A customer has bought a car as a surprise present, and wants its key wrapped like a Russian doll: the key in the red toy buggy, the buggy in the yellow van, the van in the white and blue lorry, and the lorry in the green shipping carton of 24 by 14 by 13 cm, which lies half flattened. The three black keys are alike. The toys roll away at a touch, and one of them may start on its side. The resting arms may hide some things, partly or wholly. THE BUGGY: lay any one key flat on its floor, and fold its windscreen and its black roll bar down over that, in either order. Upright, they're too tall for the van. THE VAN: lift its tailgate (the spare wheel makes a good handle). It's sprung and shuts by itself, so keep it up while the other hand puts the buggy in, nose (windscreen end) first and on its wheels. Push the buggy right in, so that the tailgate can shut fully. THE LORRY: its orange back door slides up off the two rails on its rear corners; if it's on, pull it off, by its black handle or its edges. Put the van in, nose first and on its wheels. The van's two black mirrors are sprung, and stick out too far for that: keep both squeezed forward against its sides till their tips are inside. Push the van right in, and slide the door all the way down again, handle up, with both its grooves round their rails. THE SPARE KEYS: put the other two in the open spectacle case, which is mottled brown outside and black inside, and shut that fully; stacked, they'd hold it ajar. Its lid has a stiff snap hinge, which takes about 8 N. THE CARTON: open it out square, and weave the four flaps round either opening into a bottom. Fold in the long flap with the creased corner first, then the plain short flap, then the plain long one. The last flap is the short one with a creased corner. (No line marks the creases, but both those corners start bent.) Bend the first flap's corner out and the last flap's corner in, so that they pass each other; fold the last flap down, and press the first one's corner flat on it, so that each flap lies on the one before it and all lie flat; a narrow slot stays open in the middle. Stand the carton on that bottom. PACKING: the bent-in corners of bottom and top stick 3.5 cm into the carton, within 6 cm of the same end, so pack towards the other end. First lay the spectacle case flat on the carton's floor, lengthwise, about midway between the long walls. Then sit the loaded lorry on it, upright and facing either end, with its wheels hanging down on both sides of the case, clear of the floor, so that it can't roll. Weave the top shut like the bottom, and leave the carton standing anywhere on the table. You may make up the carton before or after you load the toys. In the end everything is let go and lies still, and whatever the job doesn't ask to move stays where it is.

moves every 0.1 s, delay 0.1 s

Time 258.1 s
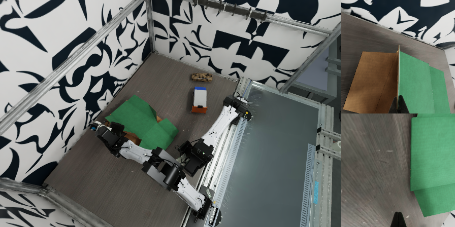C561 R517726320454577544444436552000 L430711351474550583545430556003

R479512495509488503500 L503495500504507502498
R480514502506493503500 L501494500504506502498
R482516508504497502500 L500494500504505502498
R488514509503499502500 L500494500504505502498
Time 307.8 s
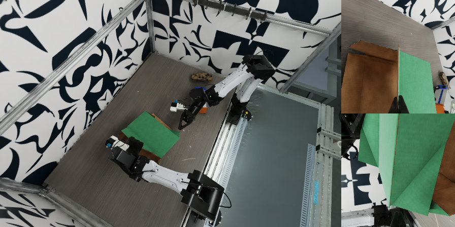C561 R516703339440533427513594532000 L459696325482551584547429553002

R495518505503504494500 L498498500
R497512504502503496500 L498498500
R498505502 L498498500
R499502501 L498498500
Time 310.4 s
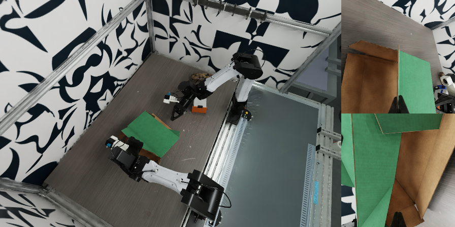C561 R506714359440545434517588544000 L459696325482550584547429552002

R485517521508488502500 L498498500
R484518522508488502500 L499498500
R484519521508489502500 L499498500
R484519520507489501500 L499498500
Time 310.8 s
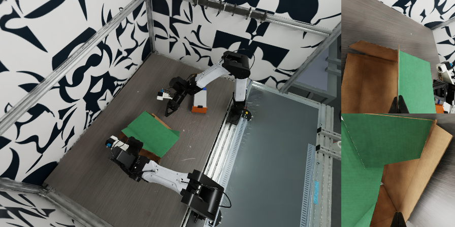C561 R497719368443549434511584553000 L459696325482550584547429552002

R483521521507489501500
R483520522507489501500
R484520521507490500500
R485520522506490500500
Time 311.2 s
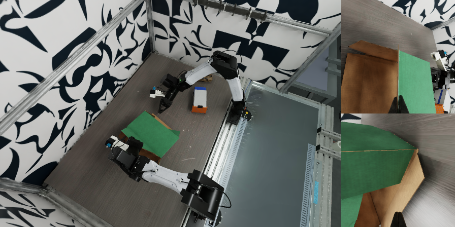C561 R487724377447554435504579561000 L459696325482550584547429552002

R484521522506490499500
R485521521506490499500
R484522521506490499500
R484523520506491498500
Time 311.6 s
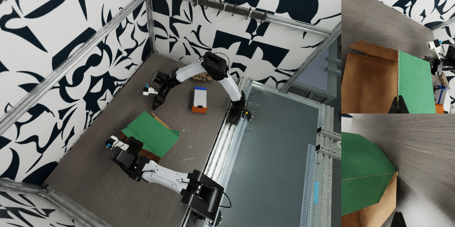C561 R477729385449558436497573568000 L459696325482550584547429552002

R487522517505492498500
R488519499503494496500
R488515482502495495500
R483510470500496496500
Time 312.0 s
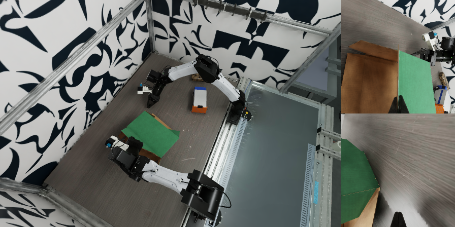C561 R469733391452561437492569572000 L459696325482550584547429553002

R479508460499497496500
R478508457498498495500
R479509462498500495500
R487509475498501494500
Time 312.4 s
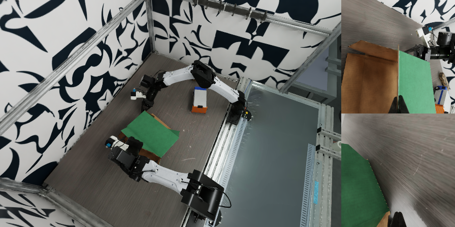C561 R460733379454561436488567573000 L458696325482551584547429553002

R497510488498502494500
R503510497498502494500
R506510499498501494500
R506509499498501495500
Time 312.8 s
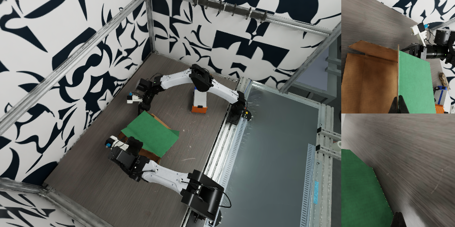C561 R457733375454562436489567573000 L458696325481550584547429553002

R510509495498501496500
R513509491498500496500
R518508489498500496500
R516497486
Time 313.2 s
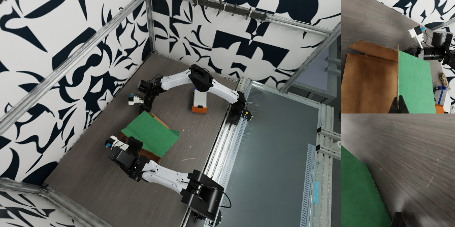C561 R458737374455563436492568573000 L458696325481550584547429553002

R518496484
R517496483
R515496484
R513496486
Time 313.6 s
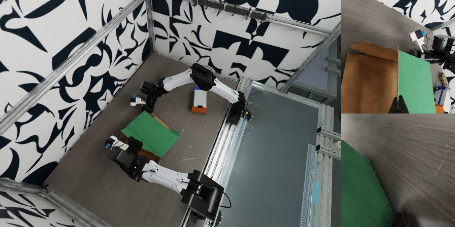C561 R461737373454562437492568573000 L458696325481551584547429553002

R514496484498499497500
R515496483498498497500
R517496481498498496500
R518496479498497496500
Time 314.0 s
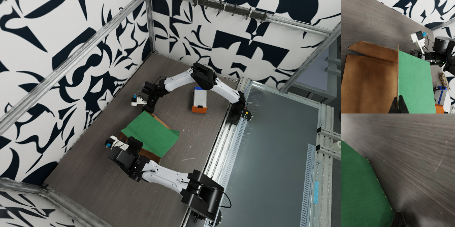C561 R462737372452562438492567574000 L458696325481551584547429553002

R517496480498497496500
R515496481497497496500
R514496482497497496500
R513496483497497496500
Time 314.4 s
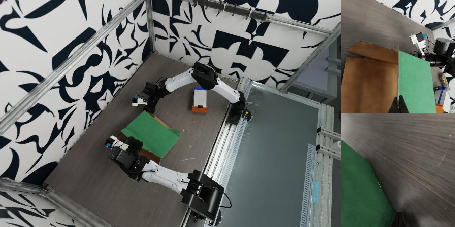C561 R463737372452563439493567574000 L458695325481550584547429553002

R514496482497497496500
R513496482497496496500
R513496483497496496500
R513496482497496496500
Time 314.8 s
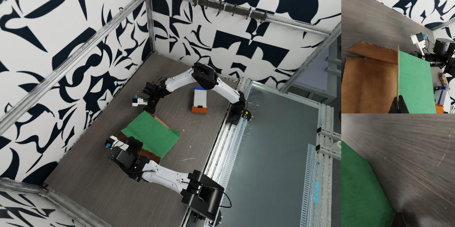C561 R463737372452563439493567574000 L458695325481550584547429553002

R513496482497496496500
R513496483497496496500
R513496483497496496500
R513496482497496496500
R513496483497496496500
R513496483497496496500
R513496482497496496500
R513496482497496496500
R513496482497496496500
R513496483497496496500
R513496483497496496500
R513496483497496496500
R513496483497496497500
R513496483497496497500
R512496483497496497500
R511496484496496497500
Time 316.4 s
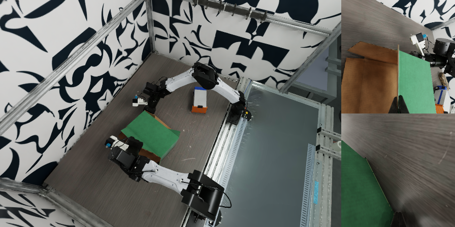C561 R464737372452563439493566574000 L458695325482550584547429553002

R511496484496496497500
R513496482496496497500
R516496479496496497500
R518496477496496497500
R518496476496496497500
R515496478496496497500
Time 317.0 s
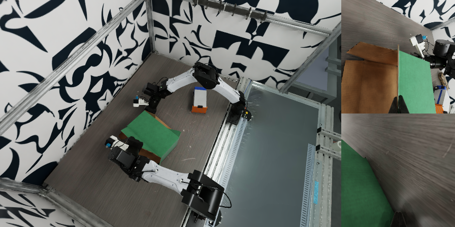C561 R466737370452563439493566574000 L459695325482550585547429552002

R514496478496497497500
R514496478496497498500
R515496478496496498500
R513496479497496498500
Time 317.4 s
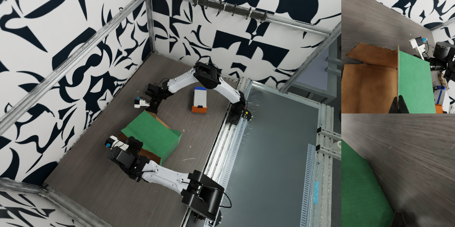C561 R467737369452563439494567574000 L458695325482550585547429552002

R510496482497496498500
R510496483497496498500
R510496484497496498500
R510496483497496498500
R510496483497496498500
R510496484497496498500
R510496484497496498500
R510496483497496498500
R510496484497496498500
R510496483497496498500
R510496483497496498500
R510496483497496498500
R510496484497496498500
R510496483497496498500
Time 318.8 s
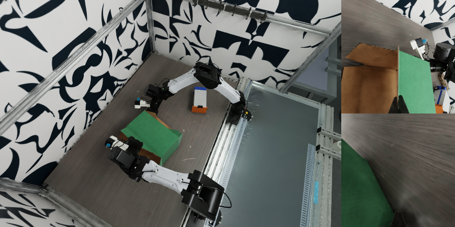C561 R468737368452564439494566574000 L458695325482550585547429552002

R509496484496496498500
R509496484496496498500
R509496484496496498500
R509496484496496498500
R509496485496496498500
R509496484496496498500
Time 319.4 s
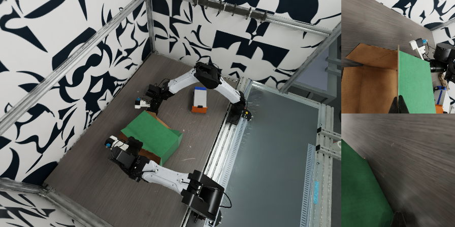C561 R468737368452564439494566575000 L458695325481550585547429552002

R508496486496496498500
R507496487496497498500
R507496488497497498500
R507496488497497498500
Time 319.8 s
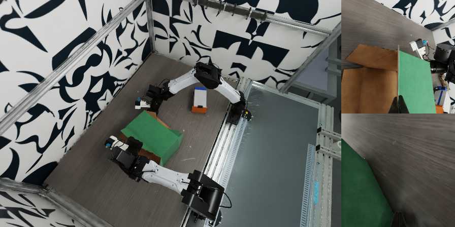C561 R468737367453564439494567574000 L458695324481550584547429553002

R503496500497497498500
R499495513497497498500
R501494522496499498500
R503495531496501498500 L500502500
R515499537496506496500 L500503499
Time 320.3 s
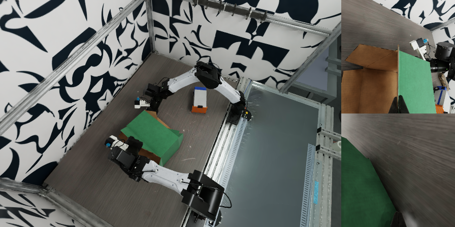C561 R469735367455564437494568573000 L458695325481550585548429552002

R525498543496511495500 L500503499
R523496538498511496500 L500503499
R520486534498514498500 L500503499
R520486531498517498500 L500502499
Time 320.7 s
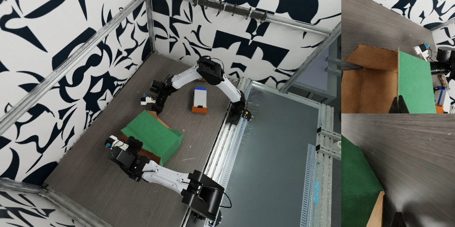C561 R478736375457564437505572569000 L458695325481550585548429552002

R526490522497520495500 L500503499
R524491514498522495500 L501502499
R520493508498525495500 L500502499
R518495504498526495500 L500502499
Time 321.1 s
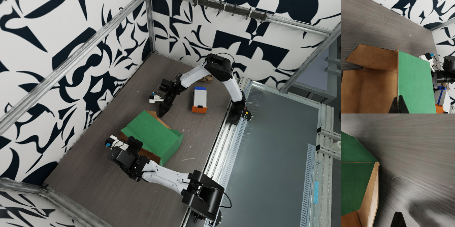C561 R489735375456565439519574565000 L458695325481550585548429552002

R517496499498527494500 L500502499
R516496497498528494500 L500502499
R514496498498528495500 L500503499
R510496501499527496500 L501502499
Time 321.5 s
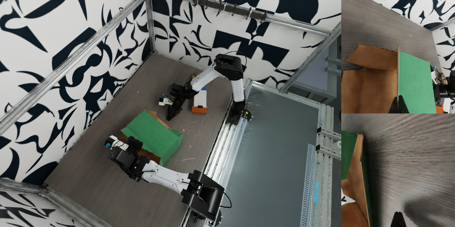C561 R502736370453569445541572556000 L458695325481550585548429552002

R501495507500522499500 L500502499
R496496507501518501500 L501502499
R493497506502515502500 L501503499
R495498504502512502500 L501502499
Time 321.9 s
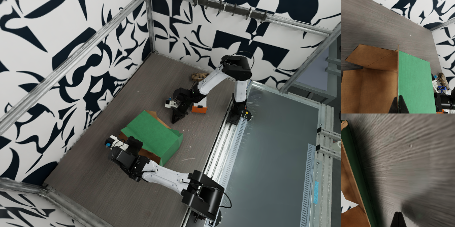C561 R509736365449572452555570546000 L458695325481550585548429552002

R493497506502510503500 L500502499
R491496508502509504500 L501502499
R491496509503508505500 L500502499
R492497507503506505500 L501502499
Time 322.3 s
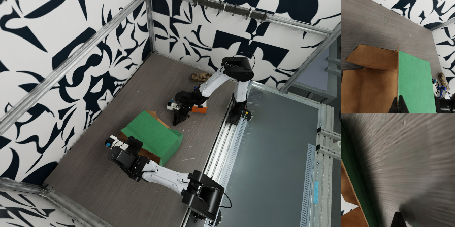C561 R510737362448572454558569543000 L458695325481550585548429552002

R492497507503506504500 L500502499
R492498507503506504500 L500502499
R492498506503506504500 L501502499
R493498508503505504500 L501502499
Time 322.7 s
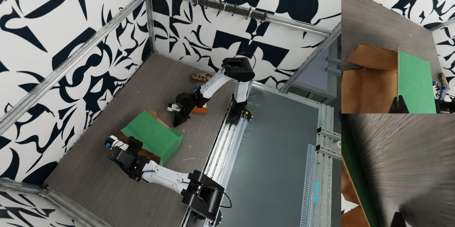C561 R511737359448572454558569543000 L458695325481550585548429552002

R492498510503505503500 L501502499
R492498513503506503500 L500502499
R492498513503506503500 L501503499
R492499513503505503500 L501502500
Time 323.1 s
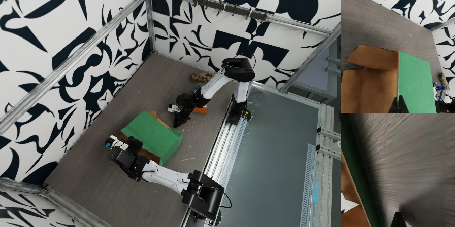C561 R511737358447572454558570543000 L458695325481550585548429552002

R492498514503505503500 L500502499
R492498514503505503500 L500502499
R492499514503505503500 L501502499
R492498513503505503500 L501502499
R492498514503505503500 L500502499
R492498514503505503500 L500502499
R492498514503505503500 L501502499
R492498513503505503500 L500502499
R492498513503505503500 L500502499
R492498513503505503500 L501502499
R492498512503504503500 L500502499
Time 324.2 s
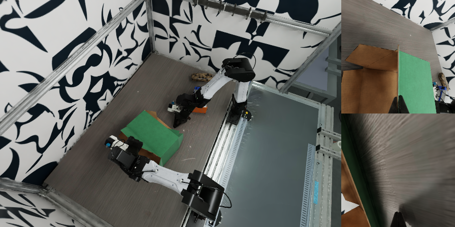C561 R511737358447572455558570542000 L458695325481550585548429552002

R493498512502504503500 L501502499
R493498512502504502500 L500502499
R493498512502504502500 L500502499
R493498511502504502500 L501502499
R493499511502504502500 L501502499
R493498511502504502500 L500502499
R493498511502504502500 L500502499
R493498511502504502500 L500503499
R493498511502504502500 L500502499
R493498511502504502500 L500502499
R494498509502503502500 L500502499
R494499508502503502500 L500502499
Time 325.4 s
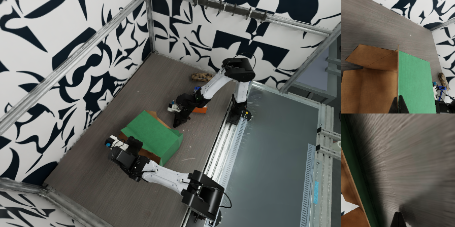C561 R511737359446572456558570543000 L458695325481550585548429552002

R495499506501502502500 L500502499
R496498504 L501502499
R497498503 L501502499
R497499503 L501502499
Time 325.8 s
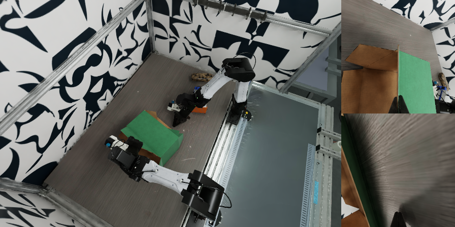C561 R510737360445572458558570542000 L458695325481550585548429552002

R497499502 L500502499
R499499500 L501502499
R500499498 L501502500
R501499495 L500502499
R502500494 L500502499
R496499488 L501502500
R489498482 L501502499
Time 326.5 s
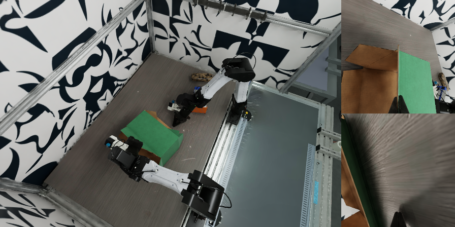C561 R510737360444572459558570542000 L458695325481550585548429552002

R482498478 L501502499
R477499477 L500502499
R480500482 L500502499
R486500486 L501502500
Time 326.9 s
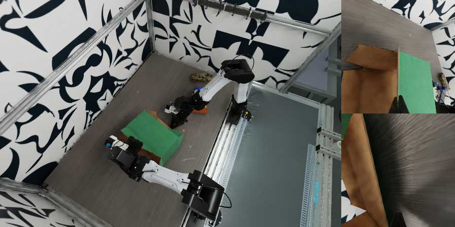C561 R505735354442570458556571542000 L458695325481550585548429552002

R490492489 L501502499
R491484490 L500502499
R488482486 L501502499
R485478483 L501502500
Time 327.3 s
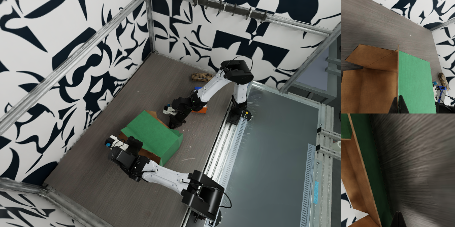C561 R503734352444572460559569542000 L458695325481550585548429552002

R481477479 L500502499
R479478477498499503500 L501502499
R480481479497498504500 L501502500
R484486483497498504500 L501502500
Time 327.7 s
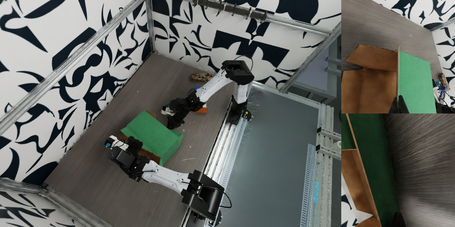C561 R500730349445574461561567543000 L458695325481550585548429552002

R503493491495496507500 L501502499
R518493494493493511500 L501502499
R524493495492492512500 L501502500
R529489497492490513500 L501502500
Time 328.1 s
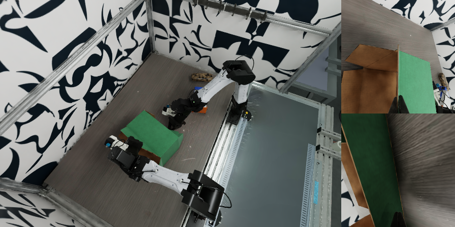C561 R504731348445572458559569542000 L458695325481550585548429552002

R527484496492489517500 L501502500
R524485498492490516500 L501502499
R527486494492489516500 L501502499
R527486489492488517500 L501502500
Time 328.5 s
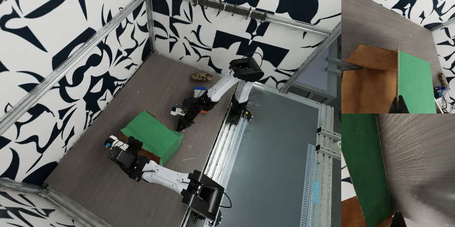C561 R516731348442564449550577541000 L458695325481550585548429552002

R524486487493488516500 L501502500
R524486480492488517500 L501502500
R522484473492488518500 L501502499
R521485472492489517500 L501502499
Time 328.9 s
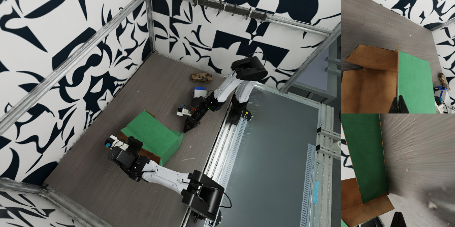C561 R526731347441555441539584539000 L458695325481550585548429552002

R514485469492490515500 L501502499
R506486471492492513500 L501502499
R504490472493494511500 L501502500
R503493482495496508500 L501502500
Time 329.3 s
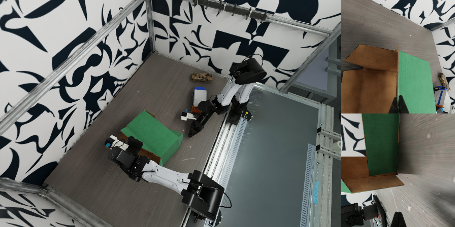C561 R532729338441544432525590537000 L458695325481550585548429552002

R496493486497498506500 L501502499
R491494490498500504500 L501502499
R490497489 L501502499
R489498489 L501502500
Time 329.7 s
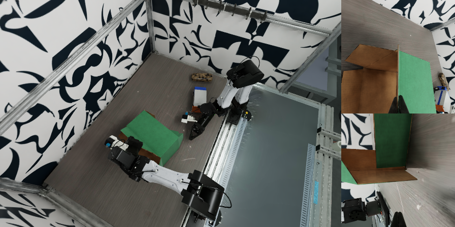C561 R532728334441540430520591535000 L458695325481550585548429552002

R491499491 L501502500
R492500492 L501502500
R493501491 L501502500
R492501490 L501502499
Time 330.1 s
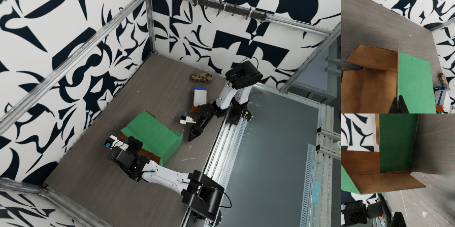C561 R530727332440539430520592535000 L458695325481550585548429552002

R493500491 L501502499
R494501493 L501502499
R496501495 L501502499
R497502496 L501502499
